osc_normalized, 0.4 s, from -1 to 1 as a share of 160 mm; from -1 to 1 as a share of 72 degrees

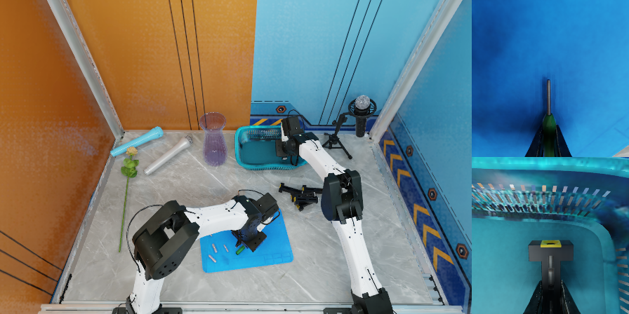R 624 -152 35, 58 5 -81, 9 -100 0, 16. L 232 7 16, 9 -8 -99, -71 -70 -1, 11. Camera -132 55 900, 64 0 -77, 0 -100 1

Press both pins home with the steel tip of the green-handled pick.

[-0.001, 0.001, 0.000, 0.000, -0.001, -0.005, 0.35, 0.003, 0.002, 0.000, 0.002, -0.002, 0.000, 0.42]
